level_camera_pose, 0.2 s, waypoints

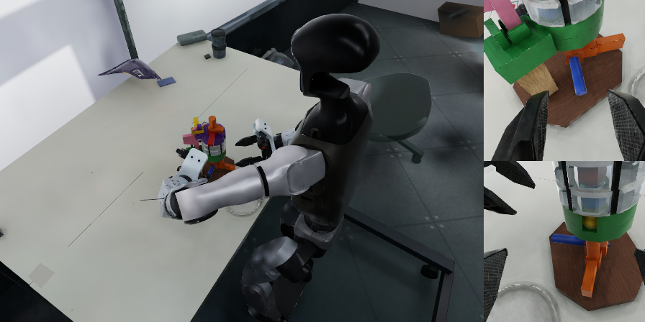R -8 705 610, -96 29 -5, -1 16 99, 83. L -110 710 550, 27 56 78, 89 18 -43, 39. Camera 825, 0 77 64, 100 0 0
R498676402404529495499516599083 L472678388527556578589518457039

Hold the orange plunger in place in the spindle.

R497676405402522498500510600084 L474670387533560573587510452040
